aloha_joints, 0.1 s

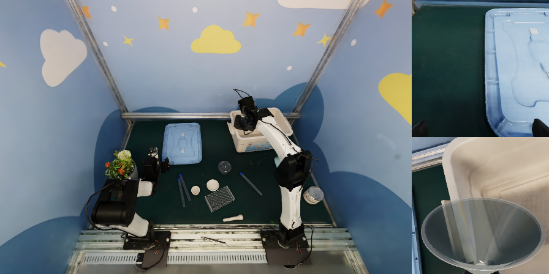R joints 20 121 123 -57 9 29, 512 -148 214, 57 5 -82, -15 -97 -17, 11. L joints -2 90 23 39 -6 -3, 382 313 71, 87 9 -48, 10 -100 -1, 96. Camera -119 50 884, 64 -1 -77, -1 -100 0
[-0.027, 1.567, 0.404, 0.675, -0.112, -0.058, 1.00, 0.350, 2.119, 2.146, -0.999, 0.156, 0.505, 0.12]

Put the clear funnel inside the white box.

[-0.027, 1.567, 0.404, 0.675, -0.112, -0.058, 1.00, 0.189, 2.131, 2.197, -0.941, 0.064, 0.228, 0.06]
